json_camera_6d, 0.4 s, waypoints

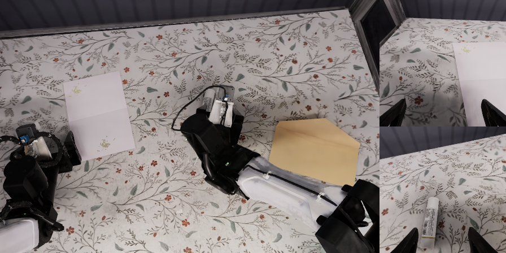R 71 -41 743, 11 -62 77, 99 16 -1, 63. L -347 34 746, -20 -67 71, 98 -19 9, 94. Camera 765, 1 -34 -94
{"right": {"position": [0.071, -0.041, 0.743], "rotation": [0.116, -0.765, -0.633, 0.988, 0.157, -0.008], "gripper": 0.063}, "left": {"position": [-0.347, 0.034, 0.746], "rotation": [-0.074, -0.717, -0.693, 0.977, -0.192, 0.094], "gripper": 0.094}}

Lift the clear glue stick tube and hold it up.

{"right": {"position": [0.034, -0.040, 0.756], "rotation": [0.114, -0.788, -0.606, 0.979, 0.193, -0.066], "gripper": 0.055}, "left": {"position": [-0.347, 0.034, 0.746], "rotation": [-0.074, -0.717, -0.693, 0.977, -0.192, 0.094], "gripper": 0.094}}
